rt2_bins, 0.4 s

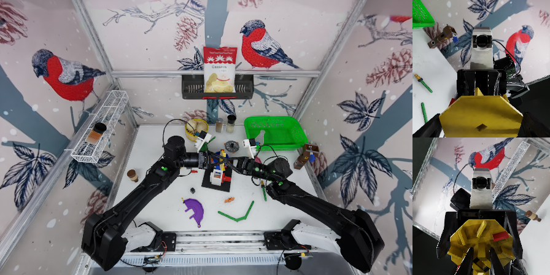R 223 -17 343, 22 95 20, 51 6 -86, 18. L 222 9 347, 2 -100 -8, -50 -8 86, 88. Camera -127 74 901, 65 -1 -76, -1 -100 1

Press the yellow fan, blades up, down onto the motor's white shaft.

0 128 128 128 128 128 128 255 126 147 130 128 128 128 12
